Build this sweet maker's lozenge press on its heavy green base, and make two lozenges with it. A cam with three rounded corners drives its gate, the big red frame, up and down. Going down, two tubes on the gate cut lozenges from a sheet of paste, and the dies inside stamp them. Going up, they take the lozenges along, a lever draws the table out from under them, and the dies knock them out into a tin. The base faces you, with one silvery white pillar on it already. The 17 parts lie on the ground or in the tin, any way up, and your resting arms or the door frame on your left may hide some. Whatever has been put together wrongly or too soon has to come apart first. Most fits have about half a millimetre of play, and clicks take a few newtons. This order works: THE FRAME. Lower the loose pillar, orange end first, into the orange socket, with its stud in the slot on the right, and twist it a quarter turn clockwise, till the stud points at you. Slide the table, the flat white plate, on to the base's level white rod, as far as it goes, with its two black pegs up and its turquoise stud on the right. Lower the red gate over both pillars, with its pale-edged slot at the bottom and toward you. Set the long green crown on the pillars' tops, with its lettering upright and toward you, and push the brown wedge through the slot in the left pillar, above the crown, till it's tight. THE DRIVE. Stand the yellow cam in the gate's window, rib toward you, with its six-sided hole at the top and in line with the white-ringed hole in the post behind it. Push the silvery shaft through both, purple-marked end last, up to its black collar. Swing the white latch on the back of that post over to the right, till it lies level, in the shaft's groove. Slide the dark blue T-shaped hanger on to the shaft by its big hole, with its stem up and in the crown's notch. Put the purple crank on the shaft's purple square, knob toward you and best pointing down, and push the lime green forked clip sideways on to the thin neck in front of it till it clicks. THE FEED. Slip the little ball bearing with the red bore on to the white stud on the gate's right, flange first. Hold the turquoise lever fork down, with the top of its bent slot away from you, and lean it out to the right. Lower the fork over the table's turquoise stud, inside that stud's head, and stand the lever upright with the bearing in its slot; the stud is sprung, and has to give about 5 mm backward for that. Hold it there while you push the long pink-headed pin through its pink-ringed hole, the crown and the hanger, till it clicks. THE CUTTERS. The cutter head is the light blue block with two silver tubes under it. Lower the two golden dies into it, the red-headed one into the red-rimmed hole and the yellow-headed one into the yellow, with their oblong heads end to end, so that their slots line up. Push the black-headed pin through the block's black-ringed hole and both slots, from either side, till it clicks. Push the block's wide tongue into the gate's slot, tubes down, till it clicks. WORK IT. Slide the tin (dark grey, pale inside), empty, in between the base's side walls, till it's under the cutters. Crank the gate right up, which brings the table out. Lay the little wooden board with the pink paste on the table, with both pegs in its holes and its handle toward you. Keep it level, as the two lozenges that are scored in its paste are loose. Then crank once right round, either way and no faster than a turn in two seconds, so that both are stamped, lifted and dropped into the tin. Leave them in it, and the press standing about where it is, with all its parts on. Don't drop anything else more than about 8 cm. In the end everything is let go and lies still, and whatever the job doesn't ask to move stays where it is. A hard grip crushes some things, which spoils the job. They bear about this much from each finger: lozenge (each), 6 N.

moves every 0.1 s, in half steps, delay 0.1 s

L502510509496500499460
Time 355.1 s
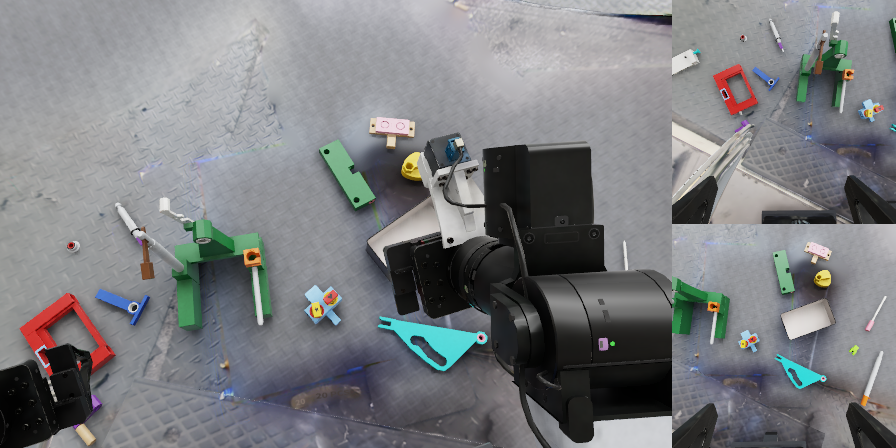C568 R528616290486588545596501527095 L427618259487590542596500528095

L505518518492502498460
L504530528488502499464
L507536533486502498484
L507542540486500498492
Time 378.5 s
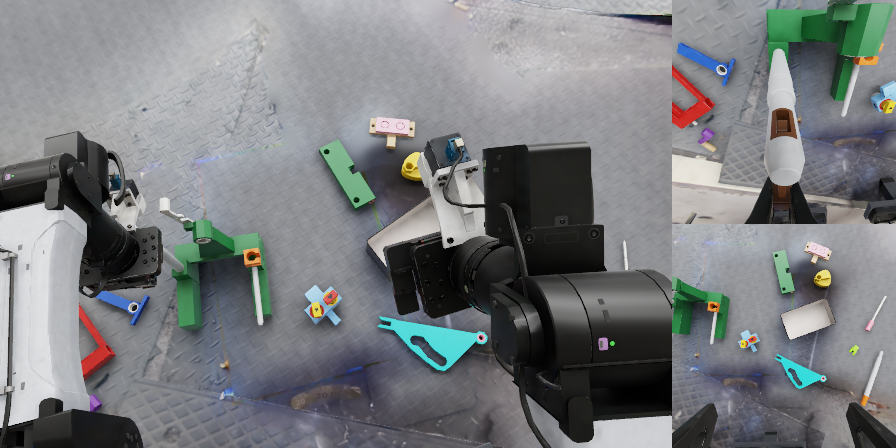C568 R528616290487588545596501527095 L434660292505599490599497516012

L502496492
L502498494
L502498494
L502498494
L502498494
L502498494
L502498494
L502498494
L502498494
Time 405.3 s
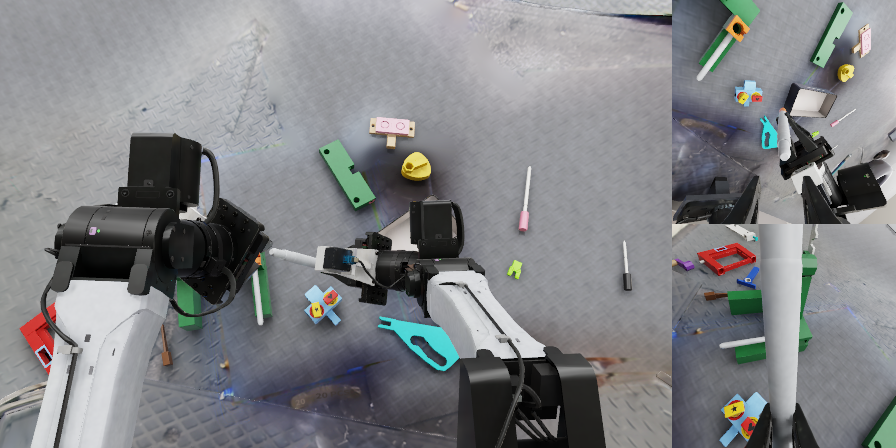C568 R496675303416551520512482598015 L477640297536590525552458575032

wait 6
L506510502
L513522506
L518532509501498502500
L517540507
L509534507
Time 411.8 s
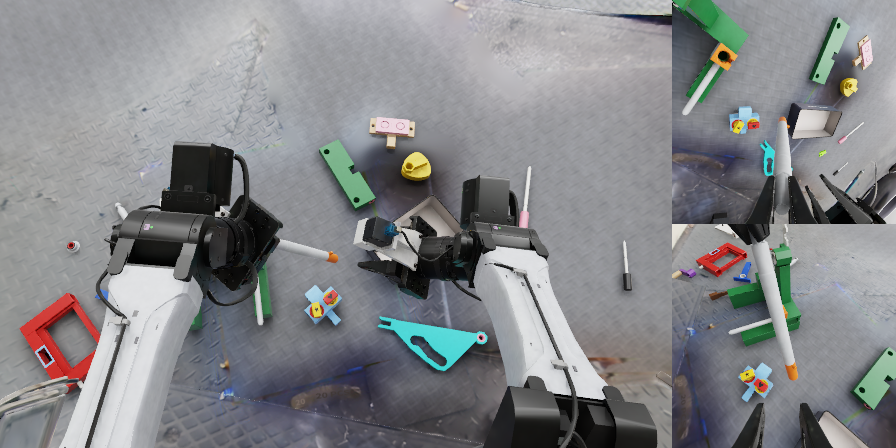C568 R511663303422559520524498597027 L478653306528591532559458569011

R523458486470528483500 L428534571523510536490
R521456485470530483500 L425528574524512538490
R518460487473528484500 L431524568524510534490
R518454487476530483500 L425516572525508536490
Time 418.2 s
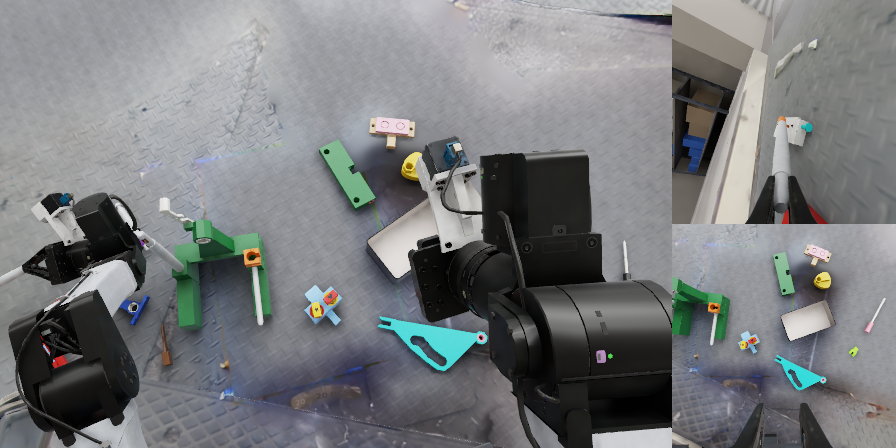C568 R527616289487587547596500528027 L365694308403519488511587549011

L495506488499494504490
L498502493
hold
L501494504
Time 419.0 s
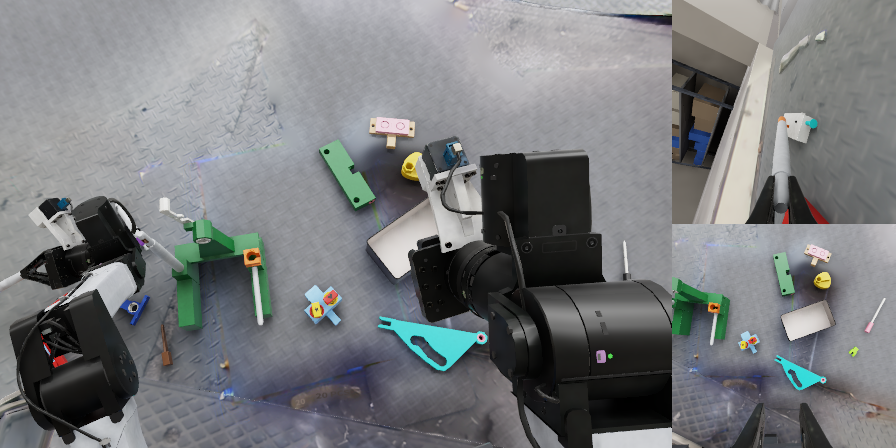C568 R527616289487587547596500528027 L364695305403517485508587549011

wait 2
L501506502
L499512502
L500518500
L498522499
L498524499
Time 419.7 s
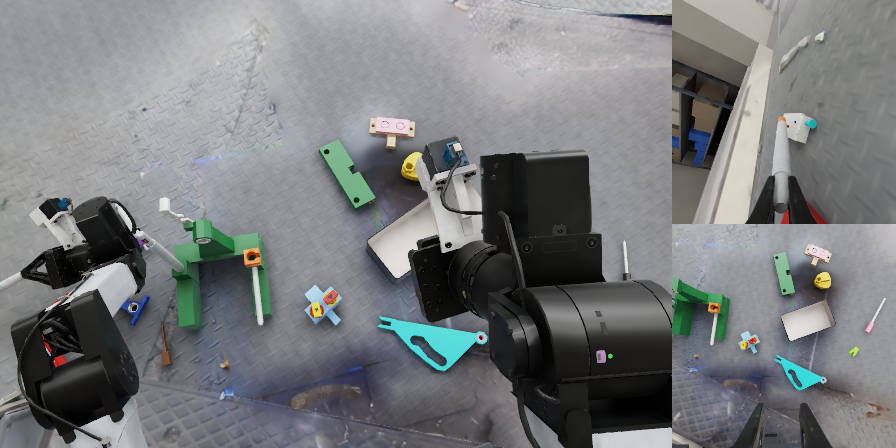C568 R527616289486587547596500528027 L364696305403517485508587549011

L498524499
L498522499
L496522499
L501516498502502499490
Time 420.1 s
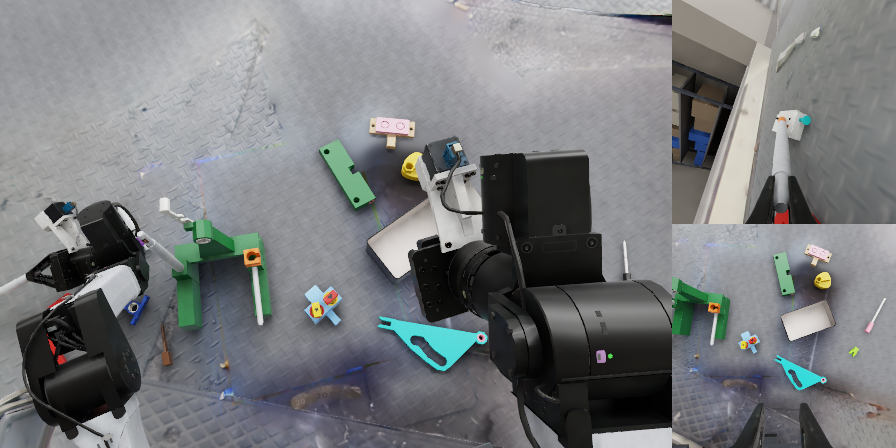C568 R527616289486587547596500528027 L364699305403517485508587548011

L506512500502504499490
L511508499501506498490
L516510496501508498490
L520508497499510496490
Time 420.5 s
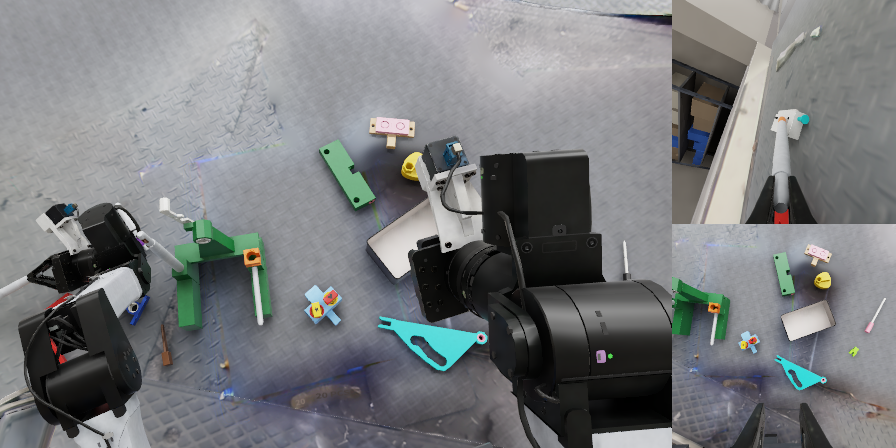C568 R527616289486587547596500528027 L364699305402516485507587550011

L521508498497512495490
L532504499496518493490
L544504500496524493490
L551500502496530491490
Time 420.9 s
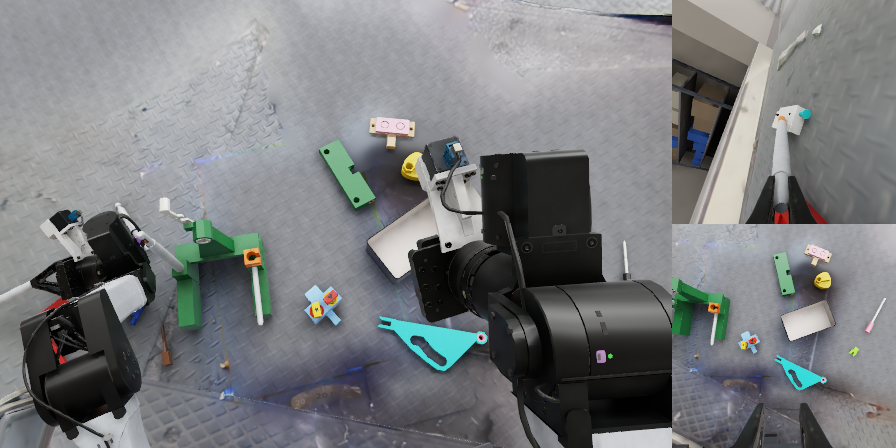C568 R527616289486587547596500528027 L366700302402516487507587550011

L554496507500536492490
L552494509501540490490
L549492510503542490490
L551492512503544490490
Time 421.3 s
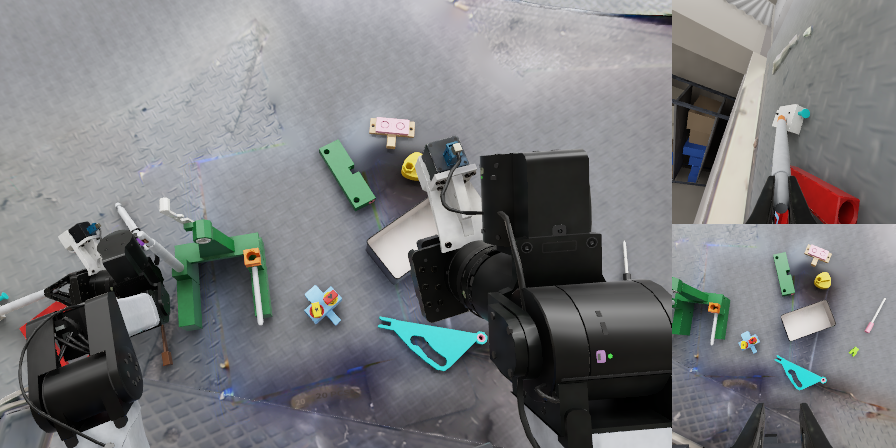C568 R527616289486587547596500528027 L373700298402517496513588546011

L552492513503546490490
L554492513503550490490
L556490516503552488490
L553490519505552489490
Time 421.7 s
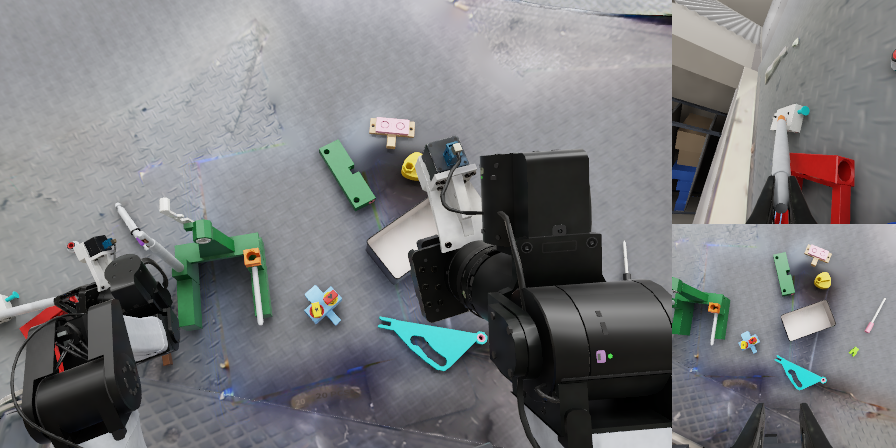C568 R527616289486587547596500528027 L380699293403520512523587543011

L552490523505550489490
L547492526505546491490
L539494530503538490490
L535494531503536490490
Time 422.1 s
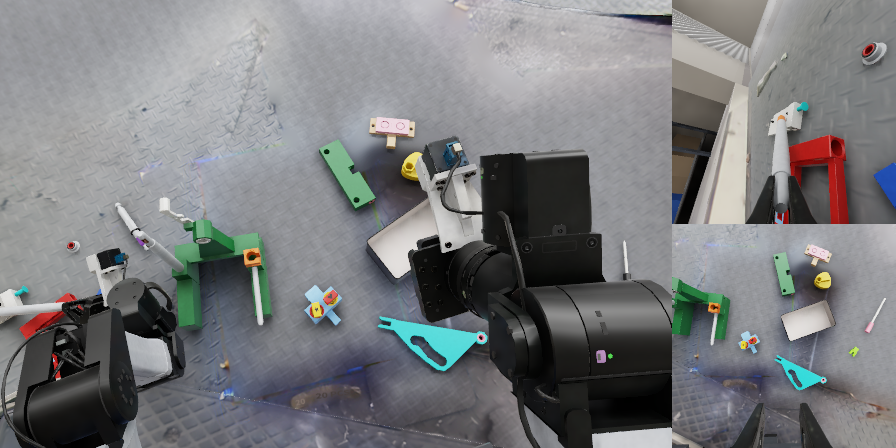C568 R527616289486587547596500528027 L383698291405521524530587540011

L535494529503536490490
L537494523503536490490
L536496519500536492490
L537496517500534492490
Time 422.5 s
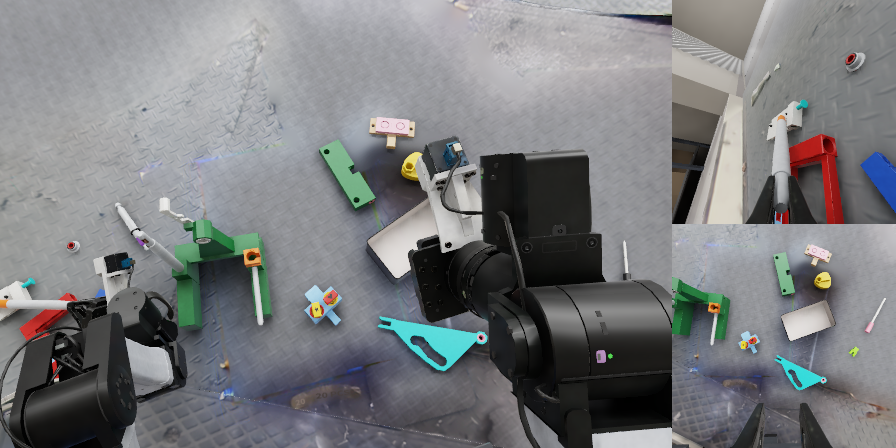C568 R527616289486587547596500528027 L386697292408523532534586538011

L530496519500530492490
L525498522502524492490
L521498523502520492490
L519500520502518492490
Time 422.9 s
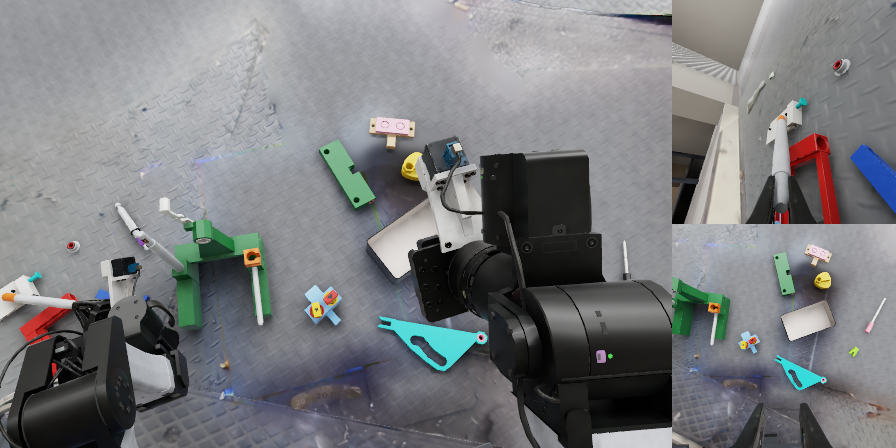C568 R527616289486587547596500528027 L388697292411523538537586535011

L518500518500518494490
L518500516500516494490
L516500515500514494490
L511502512500510494490
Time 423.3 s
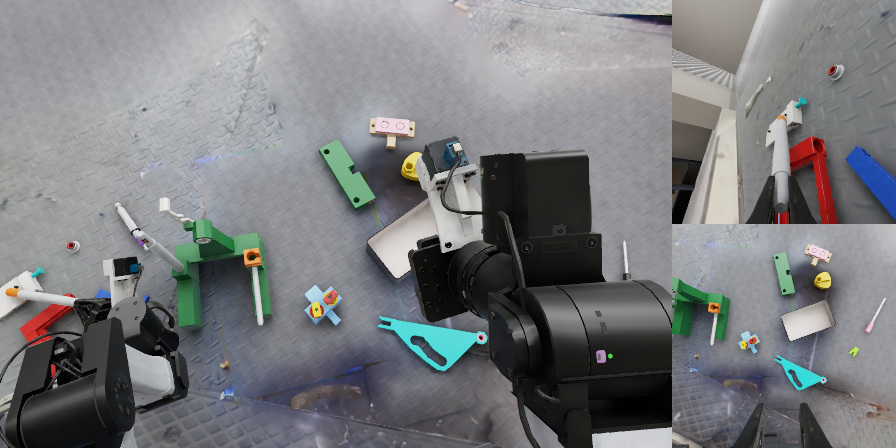C568 R527616289486587547596500528027 L389697293412524542540585534011

L506504508499506496490
L503506503
L502508499
L501508498
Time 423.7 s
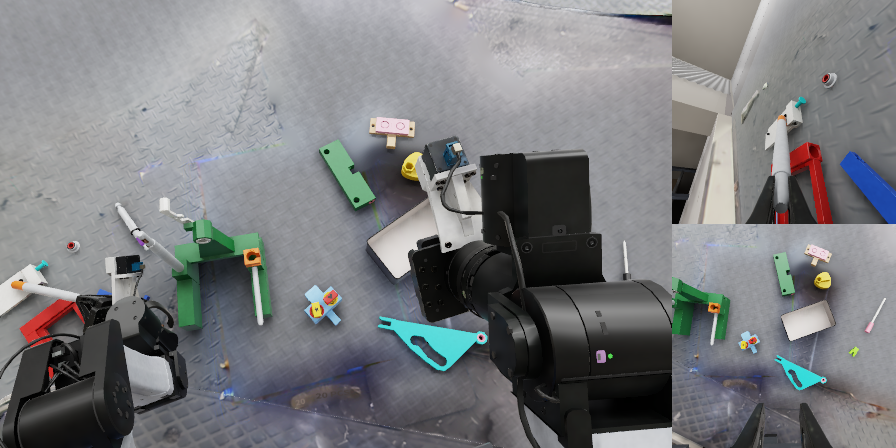C568 R527616289486587547596500528027 L390696294414525545542585533011

L501506498
L501506498
L501506498
L501506498
L501506498
L501506498
L501506498
L498496499498498499490
L496486499498496499490
L488484507499492502490
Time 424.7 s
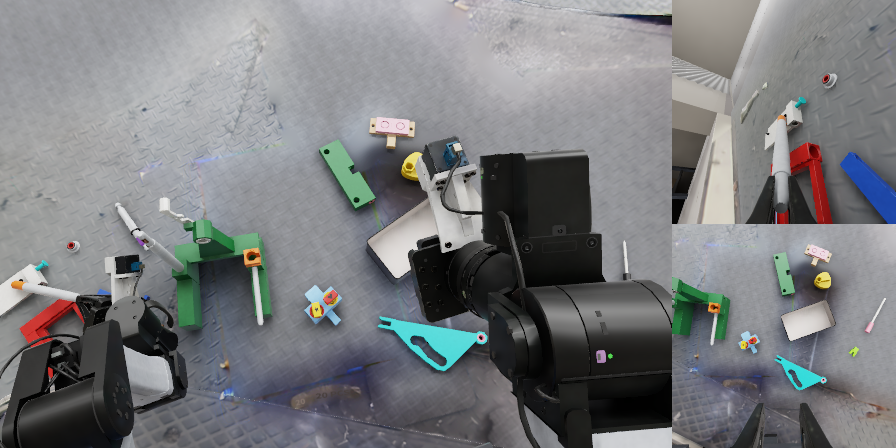C568 R527616289486587547596500528027 L390696294414526545542584533011

L478484512499488502490
L466486524501484504490
L457486527502480507490
L455490527502480507490
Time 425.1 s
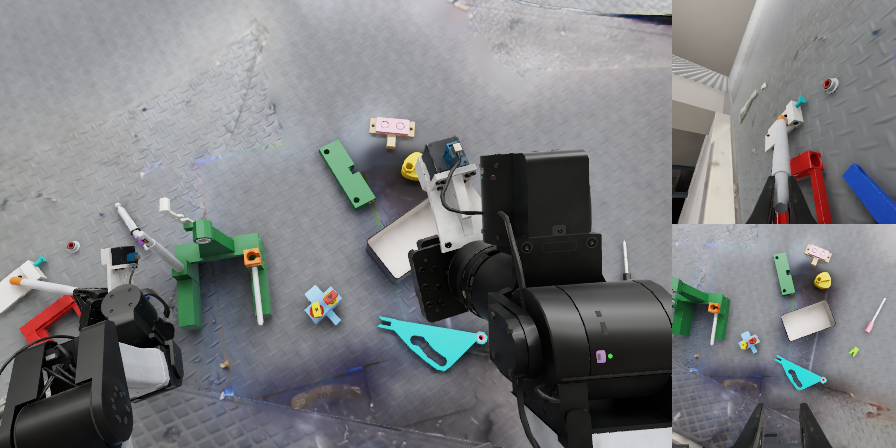C568 R527616289486587547596500528027 L388695298414528543543584532011

L452496522504478509490
L451502513504476509490
L450504509503476511490
L449508504503478511490
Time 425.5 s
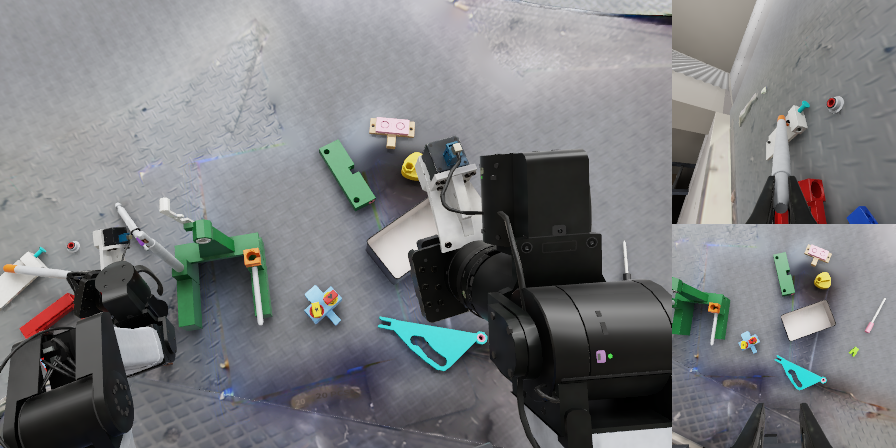C568 R527616289486587547596500528027 L384695305413527540542584534011

L449510502501478511490
L460514493502480509490
L471516485500484508490
L481520480500486508490
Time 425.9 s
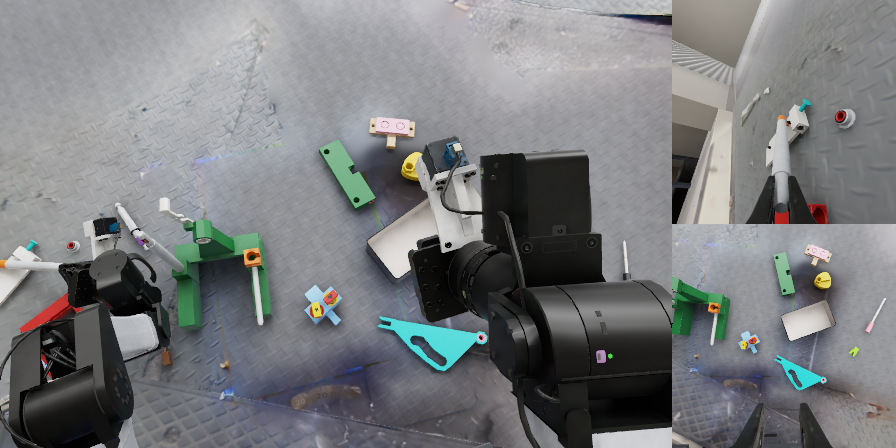C568 R527616289486587547596500528027 L379697309410525537539584537011

L483524479498486508490
L485528479498486508490
L488532478496488505490
L492530471495488505490
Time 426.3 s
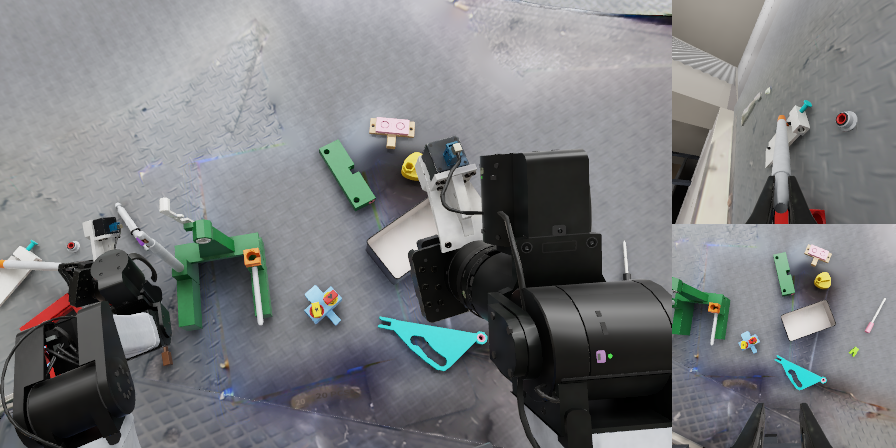C568 R527616289486587547596500528027 L378697309410523536537584540011

L498528464493488502490
L502526457493488502490
L507526452493488502490
L508526450491488502490
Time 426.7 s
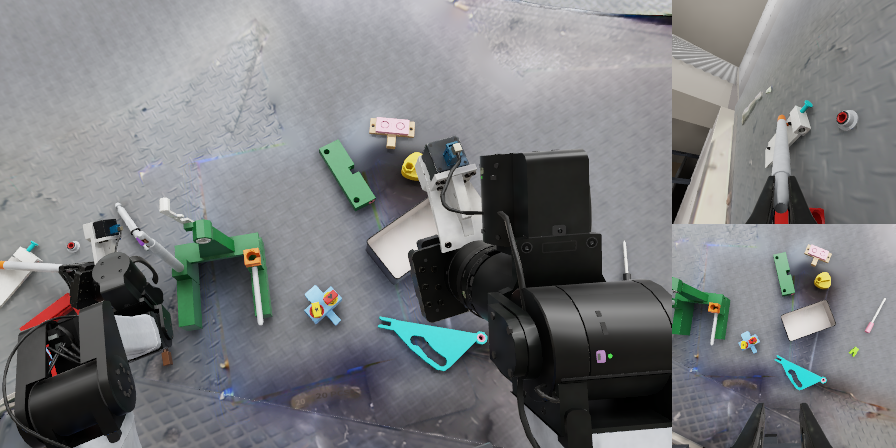C568 R527616289486587547596500528027 L379698308409522536537583541011

L510524451489488501490
L507520452489486501490
L507518452489486501490
L506518456489486501490
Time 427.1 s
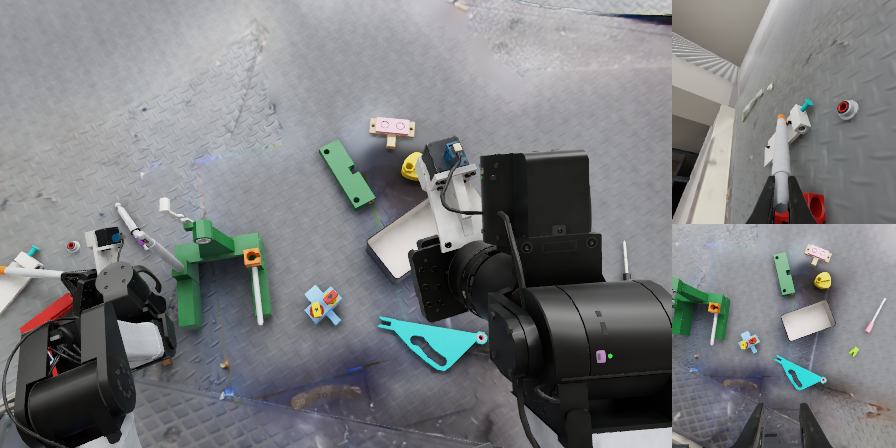C568 R527616289486587547596500528027 L380698305409521536537583542011

L506518456489486501490
L507516454488486499490
L506516456488486499490
L503516461487486501490
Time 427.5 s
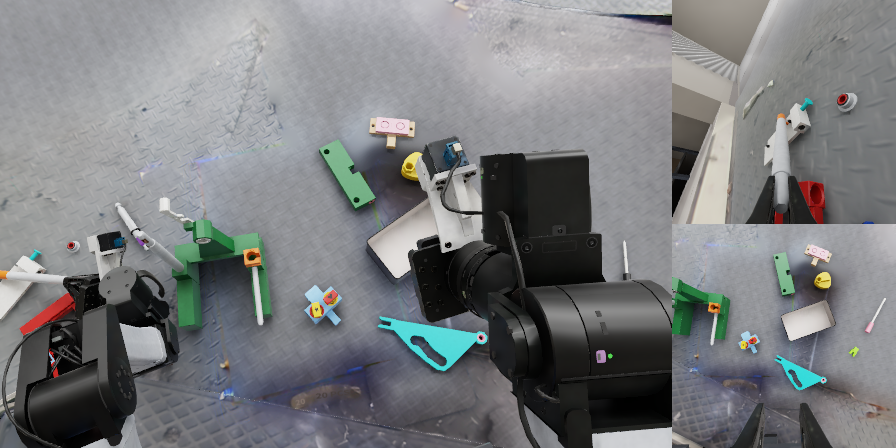C568 R527616289486587547596500528027 L382698303409522536537583543011

L499518466489486501490
L499518468489486501490
L499518468489488501490
L499518468487488502490
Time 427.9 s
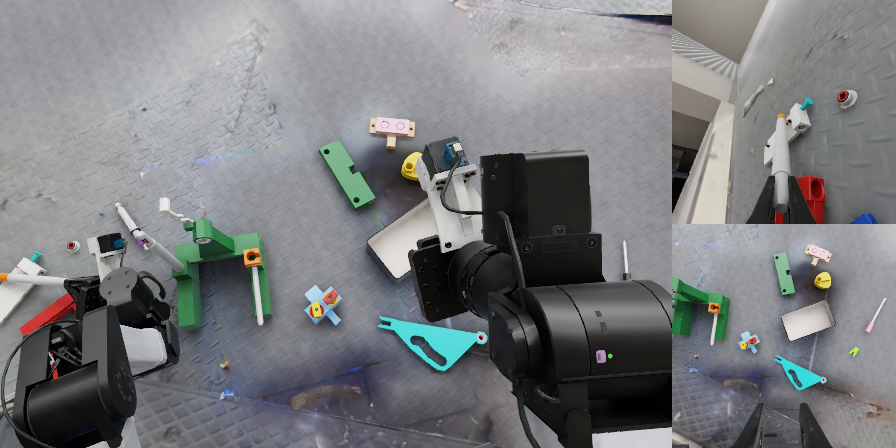C568 R527616289486587547596500528027 L382698302409522535537582543011

L498518470489488503490
L497516474489490501490
L497516480491494502490
L496514486492496500490
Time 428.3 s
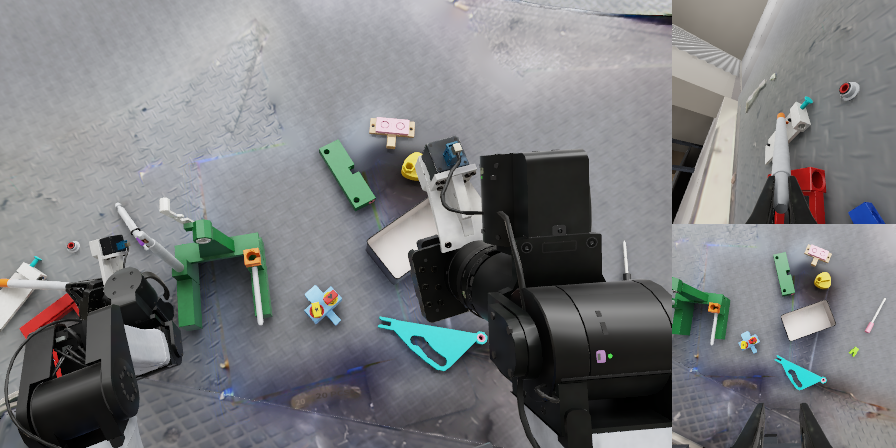C568 R527616289486587547596500528027 L383698300408522532535584542011

L496512491494498500490
L497512495
L497510495
L497510497
